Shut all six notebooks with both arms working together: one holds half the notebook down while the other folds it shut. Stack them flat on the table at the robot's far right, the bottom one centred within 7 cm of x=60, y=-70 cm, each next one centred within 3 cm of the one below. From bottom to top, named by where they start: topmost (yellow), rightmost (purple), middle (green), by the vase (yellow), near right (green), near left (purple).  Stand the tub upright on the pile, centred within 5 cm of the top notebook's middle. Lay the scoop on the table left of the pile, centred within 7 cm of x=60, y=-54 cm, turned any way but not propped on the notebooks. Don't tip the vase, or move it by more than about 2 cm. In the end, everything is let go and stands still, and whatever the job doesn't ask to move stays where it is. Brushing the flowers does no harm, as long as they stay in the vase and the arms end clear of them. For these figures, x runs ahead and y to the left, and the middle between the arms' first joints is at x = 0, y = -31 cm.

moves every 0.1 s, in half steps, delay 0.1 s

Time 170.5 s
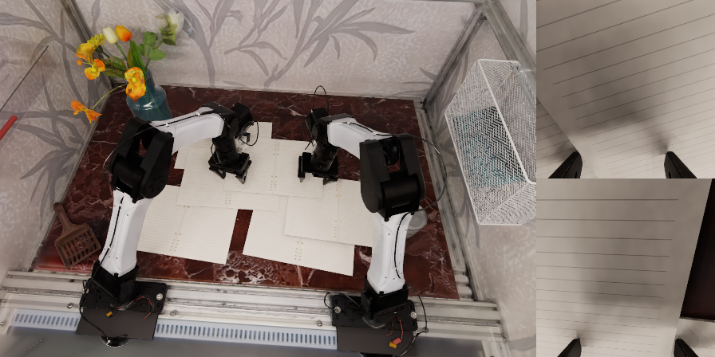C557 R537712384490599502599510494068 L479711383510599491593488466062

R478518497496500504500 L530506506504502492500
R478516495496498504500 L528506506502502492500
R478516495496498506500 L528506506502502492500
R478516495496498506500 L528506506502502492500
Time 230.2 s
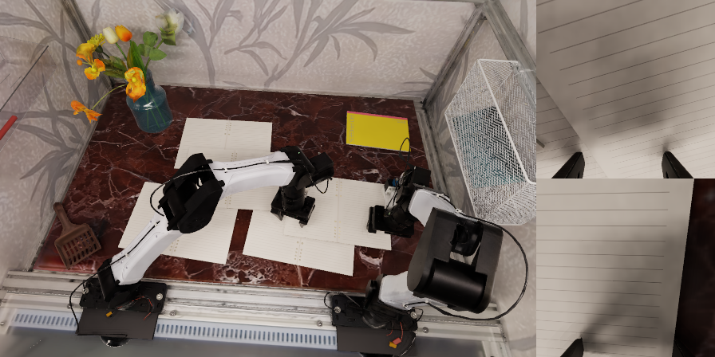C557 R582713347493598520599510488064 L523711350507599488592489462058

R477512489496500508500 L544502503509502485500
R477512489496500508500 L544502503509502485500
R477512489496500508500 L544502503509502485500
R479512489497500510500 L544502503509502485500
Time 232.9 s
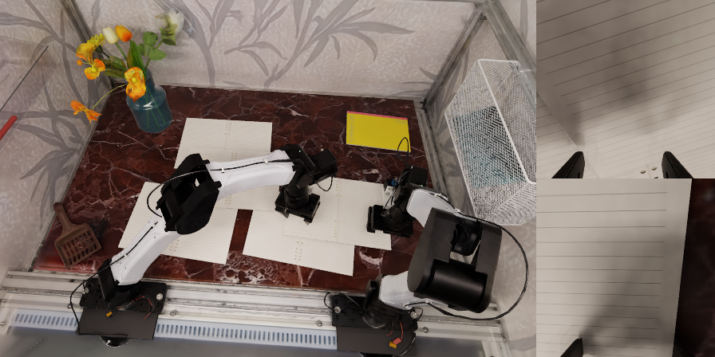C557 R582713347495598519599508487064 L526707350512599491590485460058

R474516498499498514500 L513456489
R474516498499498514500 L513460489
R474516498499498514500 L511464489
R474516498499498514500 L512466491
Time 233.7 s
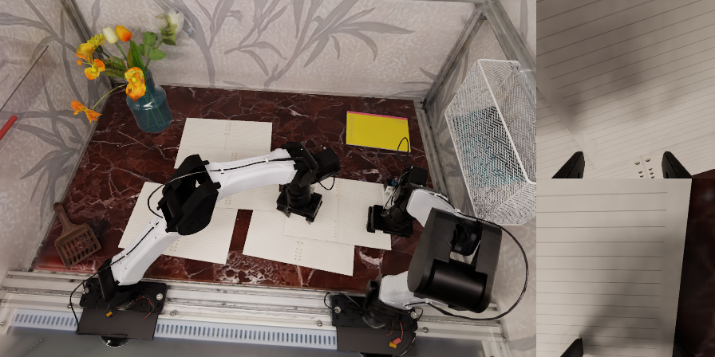C557 R582713347495598519599508487064 L528705349512599490590485459058

R474516498499498514500 L504476500
R474516498499498512500 L502476506
R474516498499498512500 L502476506
R474516498499498514500 L502480506
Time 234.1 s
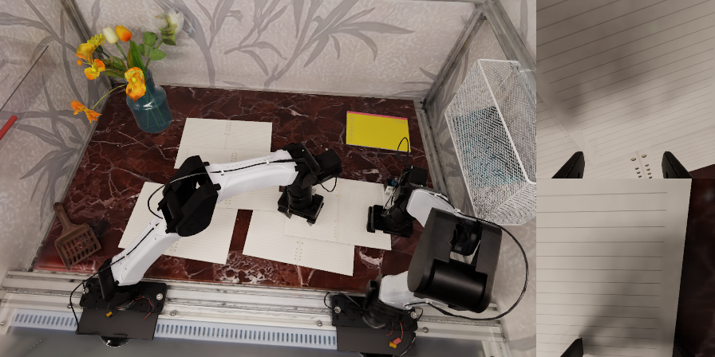C557 R582713347495598519599508487064 L528704348513599490590484458058

R474516498499498514500 L502486504
R474516498499498514500 L500496502
R474516498499498512500
R474516498497498512500 L500504500
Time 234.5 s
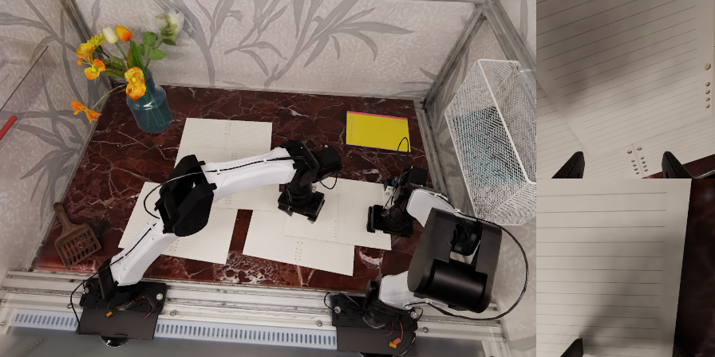C557 R582713347495598519599508487064 L529701348515599491589483459058

R474516498499498514500 L500504500
R474516498499498514500 L500504500
R474516498499498514500 L500504502
R474516498499498514500 L498504502
R474516498499498514500 L500504500
R474516498499498514500 L500504500
R474516498499498514500 L498504500
R474516496497498514500 L512502507510496497500
R474516498499498514500 L527500512522494493500
R474516498499498512500 L523500513527492490500
R474516498499498514500 L516498507529494488500
R474516498499498514500 L508492508529494488500
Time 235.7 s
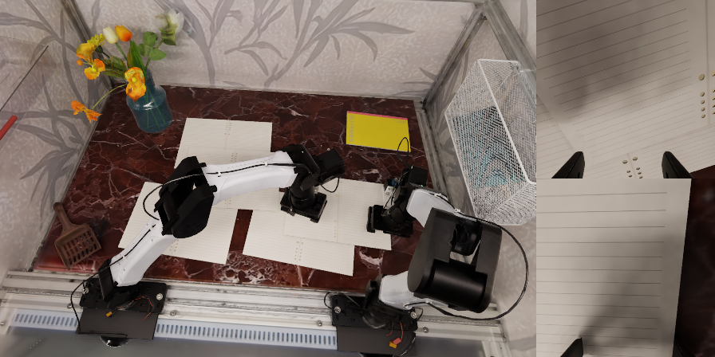C557 R582713347495598519599508487064 L530702348516599498590484459058

R474516498499498514500 L511486513531492484500
R474516498499498512500 L513486515531492482500
R474516498499498514500 L511490513531492484500
R474516498499498514500 L513492513531494484500
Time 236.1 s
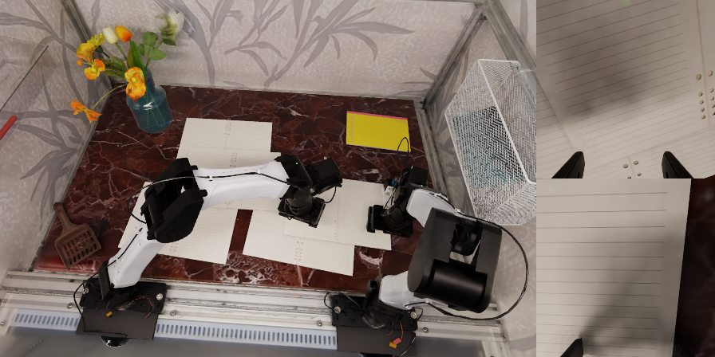C557 R582713347495598519599508487064 L530701348521597510590485459058

R474516498499498514500 L515492513531494484500
R474516498499498514500 L513492513531494484500
R474516498499498514500 L513488513531492482500
R474516498499498512500 L511488513531492482500
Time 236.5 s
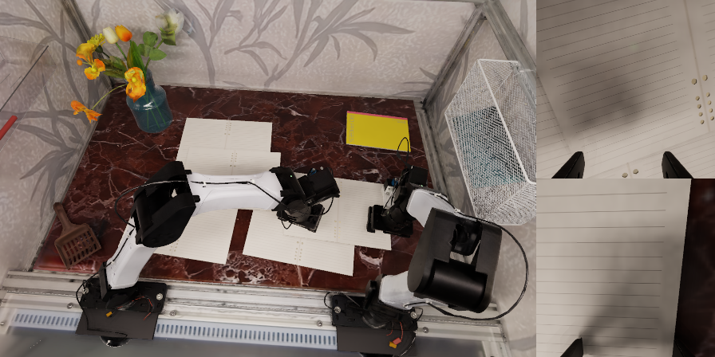C557 R582713347495598519599508487064 L530702347526594522590485459058

R474516498497498514500 L511486513533492482500
R474516498497498514500 L513486515533492482500
R474516498499498514500 L513486515533492482500
R474516498499498512500 L515488509519486487500
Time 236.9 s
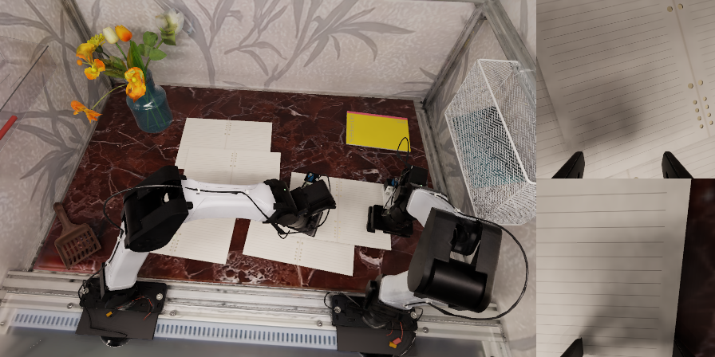C557 R582713347495598519599508487064 L530702347530589534590485459058

R474516498499498512500 L516490503507480490500
R474516496499498512500 L514490505502472492500
R474516498499498512500 L515492511502466496500
R474516496499496512500 L509502514502462500500
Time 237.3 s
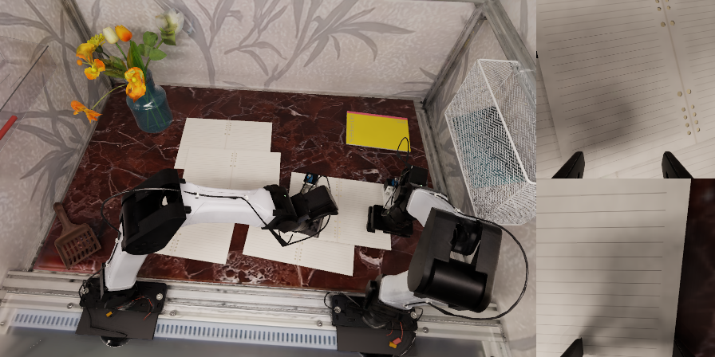C557 R582713347495598519599508487064 L532699346532586539592481466058

R474516496499496512500 L501518514500460506500
R474516496499496512500 L491528511499460510500
R474516498499498512500 L489528513499458510500
R474516498499498514500 L488520509501470510500
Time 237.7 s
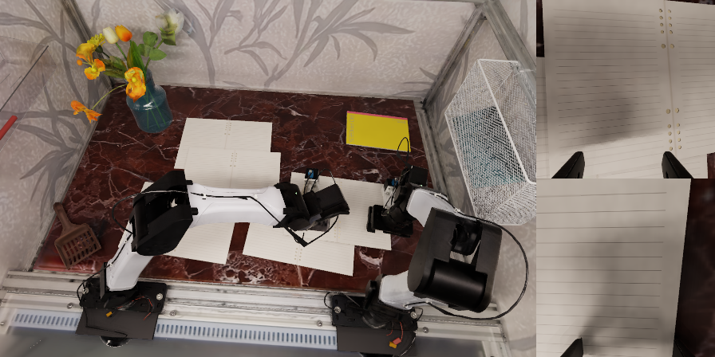C557 R582713347495598519599508487064 L535697348527586544596479483058

R474516496499498512500 L490516505503480510500
R474516496499496512500 L494506500500490508500
R474516498499496512500 L504498498500494506500
R474516496499496512500 L512492497500496504500
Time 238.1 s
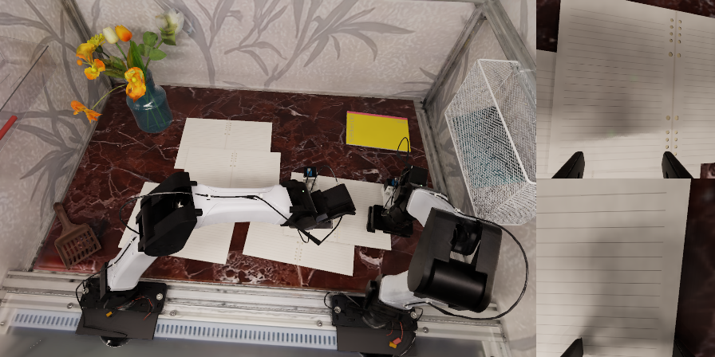C557 R582713347495598519599508487064 L535695349522587545597479493058

R474516498499498512500 L516490493500498502500
R476514495499498514500 L514492493500498502500
R478514495499496512500 L514494493498498502500
R478514495499496512500 L514496501502500496500
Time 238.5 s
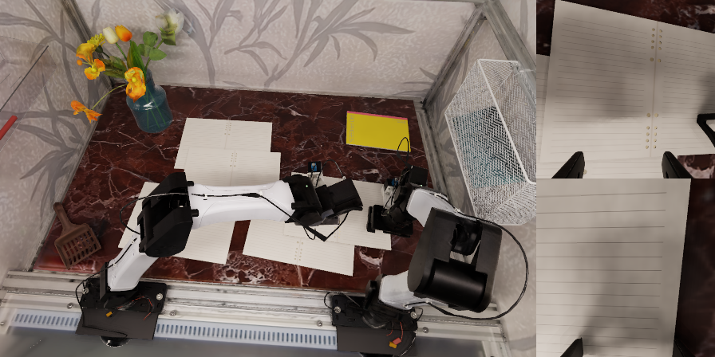C557 R582713347495598519599508487064 L538688348525586545597475494058

R478514495499498514500 L514502507504504492500
R478514495499498514500 L513508509503506490500
R478514497499498514500 L511504509503506490500
R478514495499496512500 L512490507503508482495
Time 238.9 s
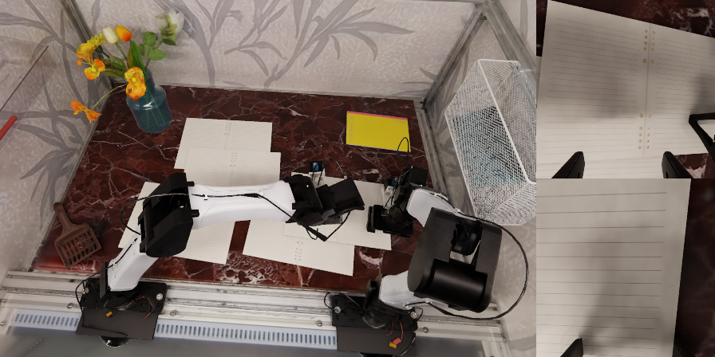C557 R582713347495598519599508487064 L540688348527585545596473493058

R480512495499496512500 L510482507503510476495
R482512495499498514500 L507482510500512470493
R486512495499498514500 L509482512500512468495
R486510495499496512500 L511488513500510466487
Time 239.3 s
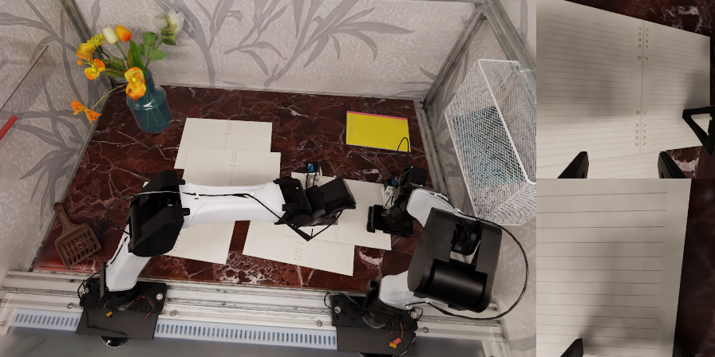C557 R582713347495598519599508487064 L539688348536583543593464491051

R488510495499496512500 L511492509502508466489
R490510495497496510500 L508496508502506466495
R490510495497498510500 L511492509502506472500
R490510495496498508500 L517484511503504478500
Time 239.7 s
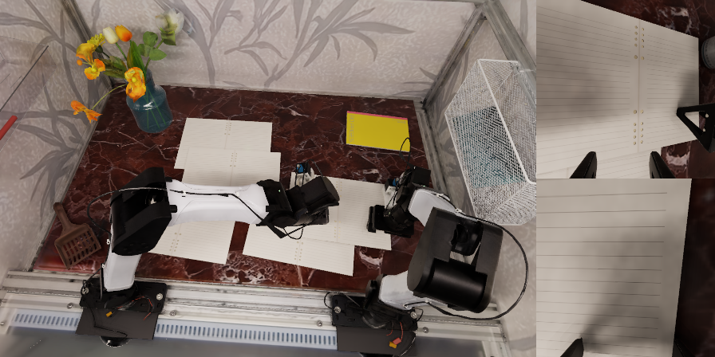C557 R582713347493598520599510487064 L537690348546579541588454490040

R490510497496498508500 L519480511505504484500
R490510497496498508500 L514482507505504488500
R490510497496498508500 L506488506504502492500
R490510495498498506500 L504490506504502494500
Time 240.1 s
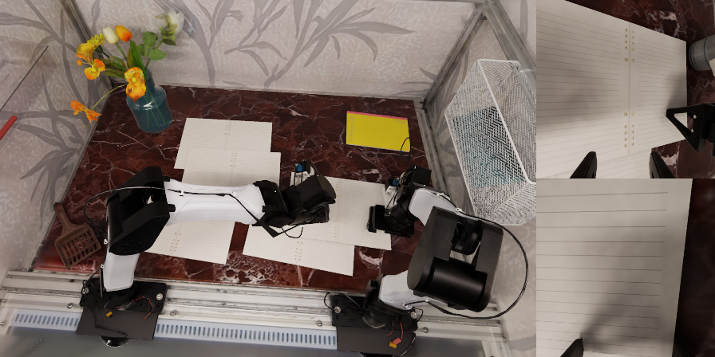C557 R582713347492598519599510487064 L539688349551575541585448489040

R490510497498498506500 L502494506
R490510497498498506500 L500496506
R490510495498498506500 L500500502
R490510495498498506500
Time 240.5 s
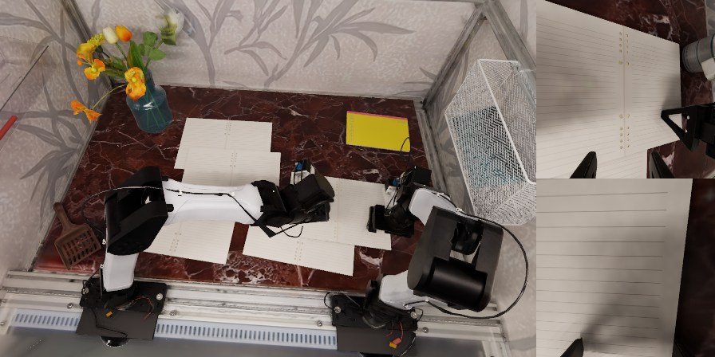C557 R582713347492598519599510487064 L539687349554574542583446488040

R490510497498498506500
R490510497498498506500
R490510497498498506500
R490510497498498506500
R490510497498498506500 L498500496
R490510495498498506500 L496496494
R496504498498498506500 L468506496498502504515
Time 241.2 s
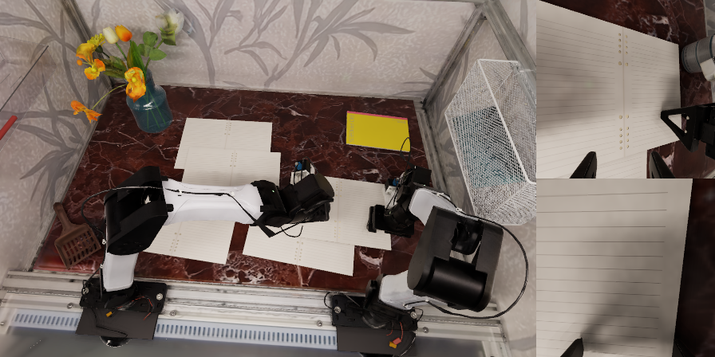C557 R582713347492598519599510487064 L539687349554573542583446488040

R502500500498498506500 L440514498494504506515
R506496500498498506500 L434518500494506508509
R508468494 L452518507491512513505
R507442490 L474518504487516515500
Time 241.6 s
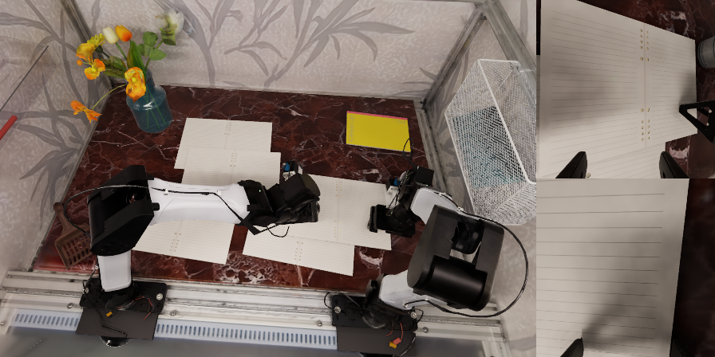C557 R583712346491598519598512488064 L530689349552576539585449488056

R503430490 L482522495485518519500
R500444494 L486526493481522525500
R493470490 L490530493478526529500
R491490490496498506500 L488542493474530536500
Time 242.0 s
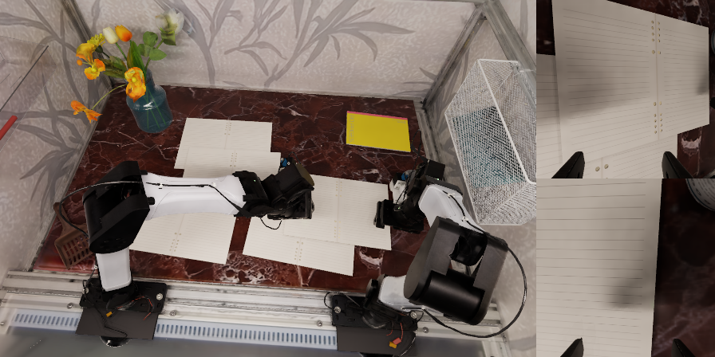C557 R584705346491598520599511488064 L527689350549581531587453484059

R494490496 L479558489470530542500
R496490500 L475564481469532546500
R496490504 L475560479469532546500
R498490504 L473556478470530542500
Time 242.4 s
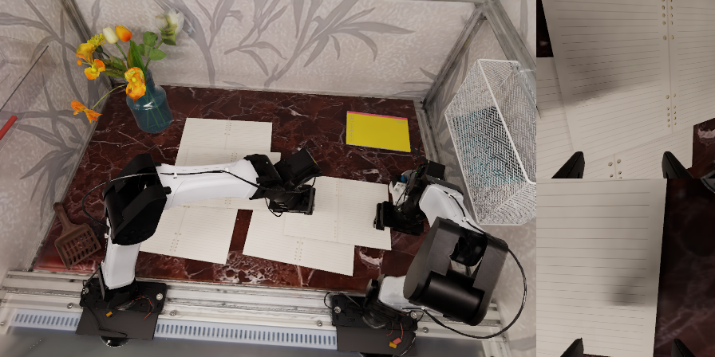C557 R584705345490598518598513488064 L528693352540590517590464476059

R498492506 L469552478470528540500
R500494504 L467548480474524538500
L471546482474522536500
L471546482474522536500
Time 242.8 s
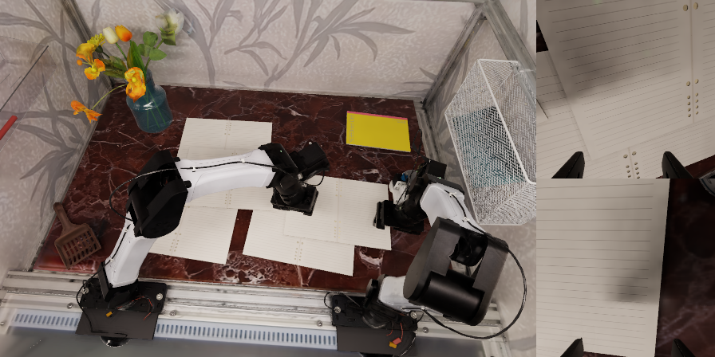C557 R583704345488598518598514488064 L527696351528596504591475467059

L471544482474520536500
L469538482480514529500
L469532480483508523500
L471526482487504517500
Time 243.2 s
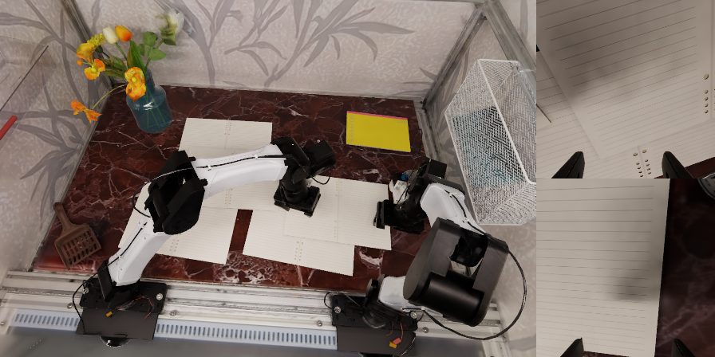C557 R583703345488598519598514489064 L526699351518598495590481461059

L481522487489502513500
L485522491491500511500
L487522491491500511500
L490520493492498508500
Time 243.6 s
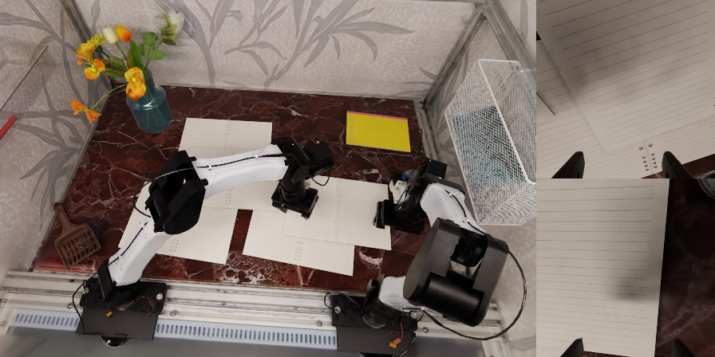C557 R583703345488598519598514488064 L525700350516599493590483460059

L492516494494500506500
L496506496
hold
hold
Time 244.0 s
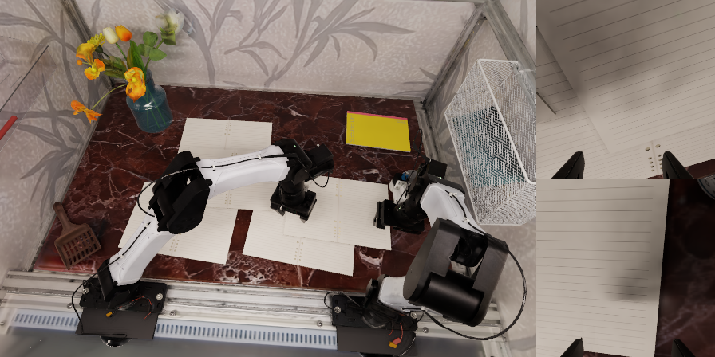C557 R583703345488598519598514488064 L523702349512599490590485460059

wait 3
R500510498 L498508502
R500520498 L496516504502498500500
R498528496 L492524506
R497538490498502500500 L488532505
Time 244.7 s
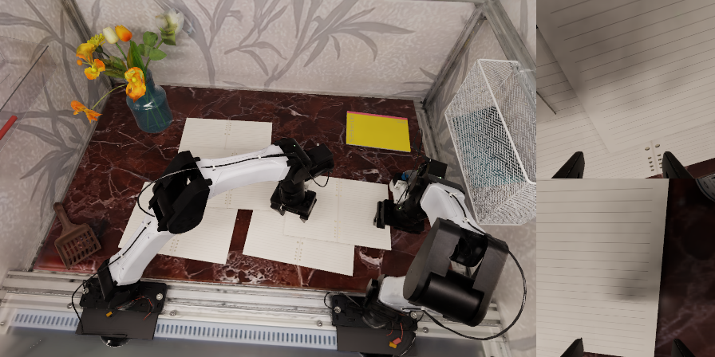C557 R583704346489597519598514489064 L523703349512599490591485460059

R495544488 L490534503
R495546490 L496532502
R498538492 L500522502
R498536492 L500522502
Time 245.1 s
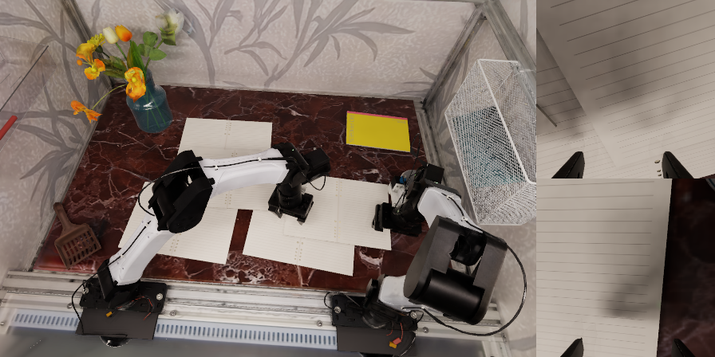C557 R583707345489597520598513489064 L522707350511599489591485461059

R498534492 L500524500
R495536490 L496526498
R495536488494502502500 L496528496
R495534488494502502500 L496530496
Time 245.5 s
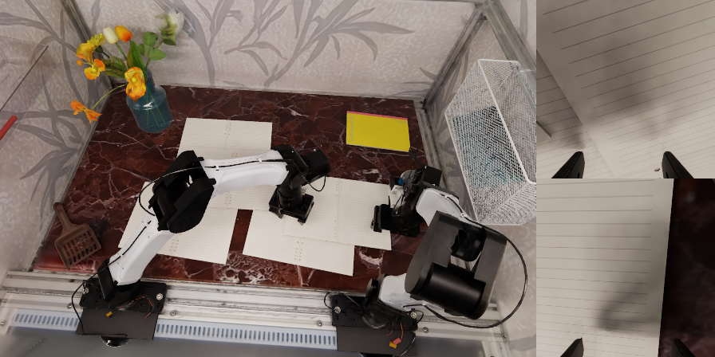C557 R584710346489597521598513489064 L522709350513599490591484461059

R495532488494502502500 L496530496
R495528486494502502500 L496526496
R493524486494502502500 L496520496
R493522484494502502500 L496514496
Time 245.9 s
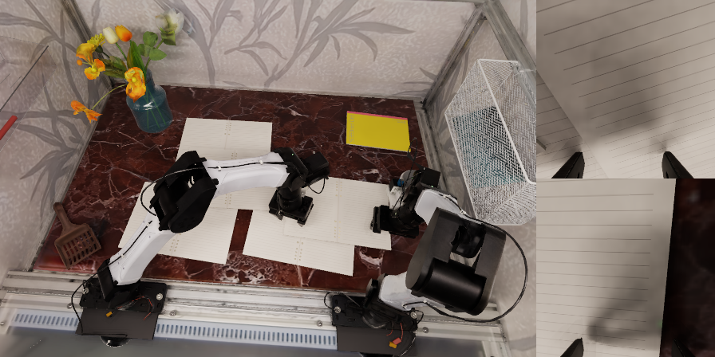C557 R584711346489597521599513489064 L523711350513599490591484461059

R493522484492502502500 L496514496
R493522484492502502500 L496514496
R493520484492502502500 L496514496
R495518486494502502500 L496514496
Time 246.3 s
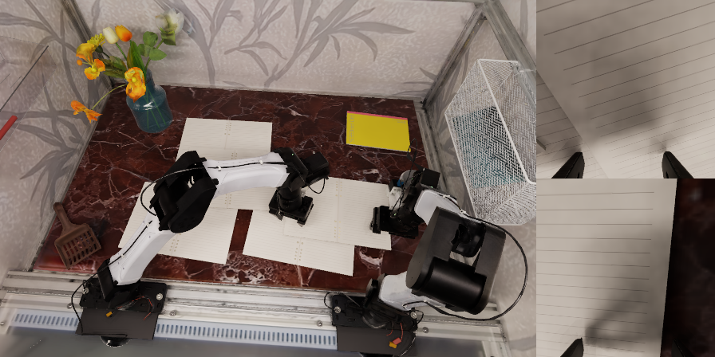C557 R584712346489597521598513489064 L523711350513599490591484461059

R495514488 L496514496
R495514488 L496514496
R495514488 L496514496
R495514488 L496514496
R495514488 L496514496
R495514488 L496514496
R495514488 L496514496
R495514488 L496514496
R495514488 L496514496
R495514488 L496514496
R489510491 L506512498502500504500
R484508493 L516512499502500506500
R482506493 L522510501502500508500
R482506493 L524510503504498506500
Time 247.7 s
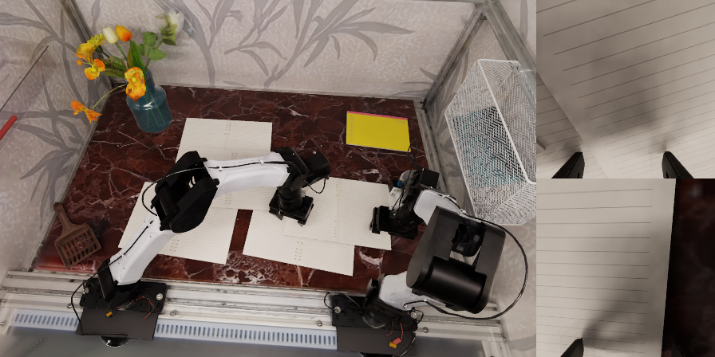C557 R584712346490597520598513487064 L523711350512599490591485461059

R476506493 L524508499504500502500
R474506494 L522506497504500498500
R472506494 L526504496504500494500
R474510494 L530504496504500492500
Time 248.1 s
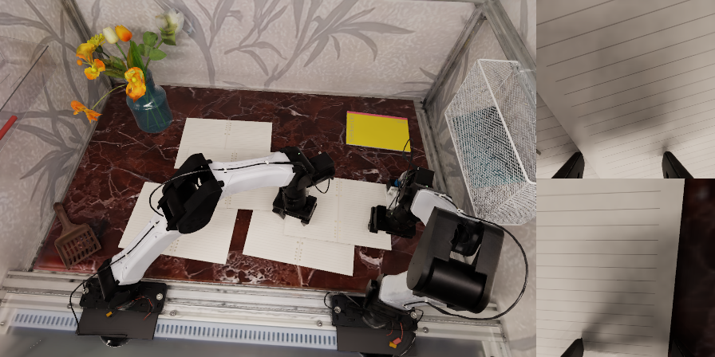C557 R582713346492598520599511487064 L524711351509599491591488461059

R476514493496500506500 L532502496503502490500
R475512491496498506500 L532502496503502490500
R475512489496498508500 L532502496503502490500
R475512489497498510500 L532502496503502490500
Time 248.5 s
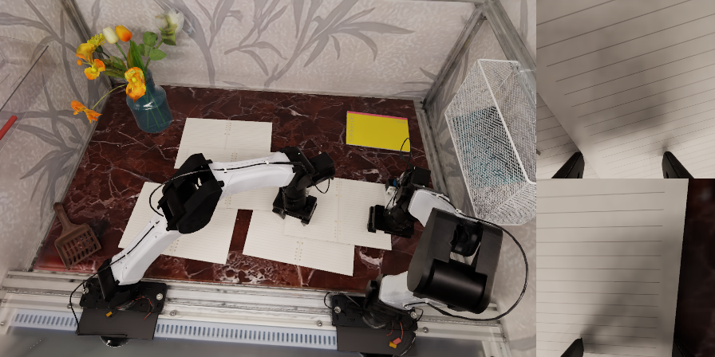C557 R582713347494598520599509486064 L524711351509599491591488461059

R475512489497498510500 L532502496503502490500
R475512489497496510500 L530502496503502490500
R475512489497496510500 L530502498501502490500
R475512489497496510500 L528502498501502490500
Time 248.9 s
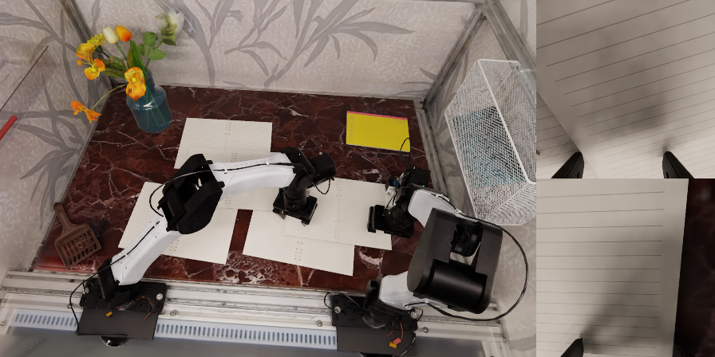C557 R582713347494598520599509486064 L525711351509599492591489461059

R475512489497496510500 L528502498501502490500
R475512489497496510500 L528502498501502490500
R475512489497496510500 L528502498501502490500
R475512489497496510500 L528502498499502490500
R475512489497496510500 L528502498499502490500
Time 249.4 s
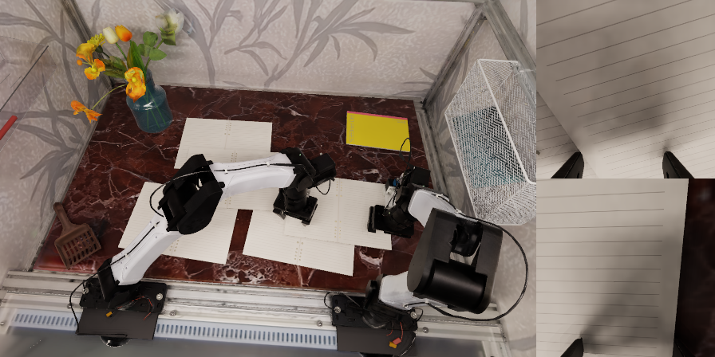C557 R582713347494598520599509486064 L525711351508599492592489461059

R475512489497496510500 L528502498499502490500
R475512489497496510500 L528502498499502488500
R475512489497496510500 L528502498499502488500
R474514494497496510500 L532494496501502488500
R472518498497496510500 L534486496501502486500
R472518498497496510500 L534478496499502486500
